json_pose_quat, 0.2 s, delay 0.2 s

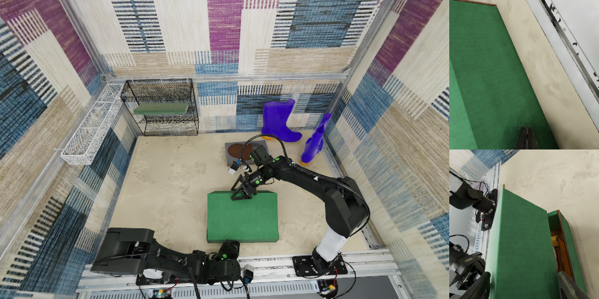R 251 17 155, -26 82 -51, 84 -7 -54, 62. L 80 14 39, 59 -57 -58, -41 41 -81, 0. Camera -104 67 878, 63 -2 -77, -4 -100 -1
{"right": {"position": [0.251, 0.017, 0.155], "rotation": [0.474, -0.718, -0.491, -0.140], "gripper": 0.062}, "left": {"position": [0.080, 0.014, 0.039], "rotation": [0.180, -0.344, 0.819, -0.421], "gripper": 0.000}}

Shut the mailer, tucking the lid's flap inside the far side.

{"right": {"gripper": 0.056}, "left": {"position": [0.081, 0.015, 0.039], "rotation": [0.183, -0.345, 0.819, -0.422]}}
